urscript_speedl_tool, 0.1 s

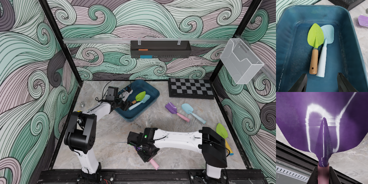R 54 815 224, 4 100 -5, 79 0 62, 20. L -67 772 564, 53 65 54, 72 -2 -69, 54. Camera 884, 0 76 65, 100 0 0

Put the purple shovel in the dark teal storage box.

speedl(in_tool([0.109, 0.157, -0.026, 0.03, 0.03, 0.93]), a=5) # right
rq_move(255) # right
speedl(in_tool([-0.086, 0.161, -0.129, 0.20, 0.32, -0.15]), a=5) # left
rq_move(106) # left
